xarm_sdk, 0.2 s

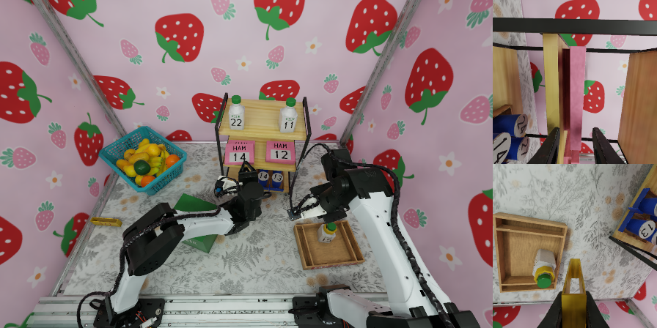R 240 -272 215, 26 9 -96, 91 30 27, 17. L 423 -59 197, 99 11 -3, 3 1 100, 31. Camera -52 -59 791, 63 0 -77, -1 -100 0
right.set_servo_cartesian([239.7, -271.9, 215.4, 164.3, -0.1, 108.3])
right.set_gripper_position(159)
left.set_servo_cartesian([422.6, -58.6, 196.8, 91.8, 0.3, 96.1])
left.set_gripper_position(293)

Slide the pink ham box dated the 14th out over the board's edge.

right.set_servo_cartesian([239.7, -271.9, 215.4, 164.3, 0.0, 108.2])
right.set_gripper_position(0)
left.set_servo_cartesian([437.4, -60.9, 201.1, 91.8, 0.5, 95.6])
left.set_gripper_position(285)
